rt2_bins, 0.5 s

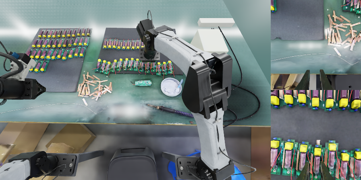R 517 -99 56, 38 0 -92, 1 -100 0, 22. L 265 330 175, 41 0 -91, -1 -100 0, 19. Camera 81 -45 566, 43 2 -90, 2 -100 -1

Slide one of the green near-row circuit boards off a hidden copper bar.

0 137 127 117 128 128 125 191 128 128 128 128 128 128 200
